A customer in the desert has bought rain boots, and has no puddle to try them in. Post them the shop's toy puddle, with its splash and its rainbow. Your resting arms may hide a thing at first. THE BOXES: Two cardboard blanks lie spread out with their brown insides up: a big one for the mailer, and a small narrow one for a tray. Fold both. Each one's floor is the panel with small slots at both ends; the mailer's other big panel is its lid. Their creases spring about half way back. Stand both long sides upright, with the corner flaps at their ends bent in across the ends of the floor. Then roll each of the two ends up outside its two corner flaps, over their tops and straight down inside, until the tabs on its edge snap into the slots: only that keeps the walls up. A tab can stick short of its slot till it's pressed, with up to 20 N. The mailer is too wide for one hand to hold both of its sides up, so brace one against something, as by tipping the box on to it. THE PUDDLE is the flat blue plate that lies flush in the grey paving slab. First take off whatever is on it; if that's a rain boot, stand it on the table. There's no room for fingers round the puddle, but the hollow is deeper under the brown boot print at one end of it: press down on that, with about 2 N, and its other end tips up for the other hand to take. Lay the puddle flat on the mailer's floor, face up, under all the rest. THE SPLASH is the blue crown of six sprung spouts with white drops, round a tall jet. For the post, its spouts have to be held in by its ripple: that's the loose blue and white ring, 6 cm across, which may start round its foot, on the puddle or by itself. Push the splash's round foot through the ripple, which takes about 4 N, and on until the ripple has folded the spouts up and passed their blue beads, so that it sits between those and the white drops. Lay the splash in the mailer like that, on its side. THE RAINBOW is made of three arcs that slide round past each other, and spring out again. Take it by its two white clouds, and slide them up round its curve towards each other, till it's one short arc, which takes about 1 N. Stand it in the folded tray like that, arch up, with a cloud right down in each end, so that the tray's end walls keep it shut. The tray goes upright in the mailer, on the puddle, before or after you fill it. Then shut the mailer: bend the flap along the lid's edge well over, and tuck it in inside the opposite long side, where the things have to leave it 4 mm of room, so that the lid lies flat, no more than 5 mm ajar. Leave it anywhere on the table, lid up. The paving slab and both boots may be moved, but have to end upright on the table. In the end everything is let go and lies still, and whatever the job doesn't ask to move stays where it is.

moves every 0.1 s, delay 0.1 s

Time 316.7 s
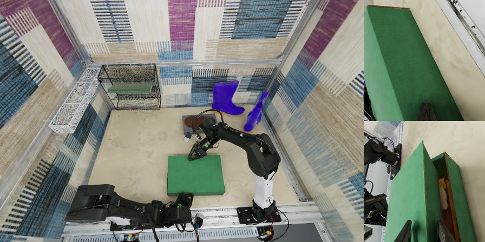C551 R506686343427553456504568573033 L510707301557556560460583460000

R501496510523490498509
R502498512527490498512
R504497514529490499508
R505495515531490499510
